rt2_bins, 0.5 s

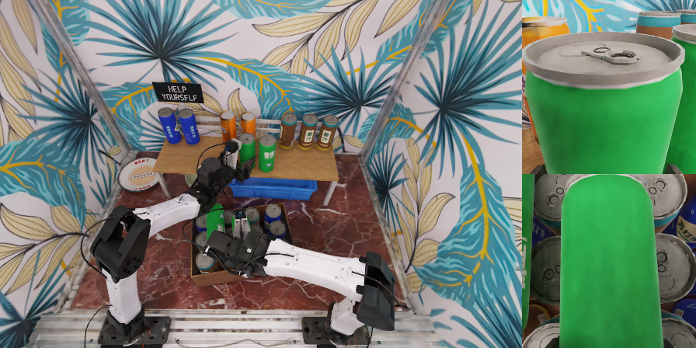R 198 -20 181, 56 7 -82, 14 -99 1, 56. L 500 -16 260, 84 -54 -5, -54 -84 0, 68. Camera -98 -59 896, 63 -2 -78, 0 -100 2

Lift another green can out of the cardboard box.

0 134 123 163 132 122 131 136 56 172 145 99 158 89 21
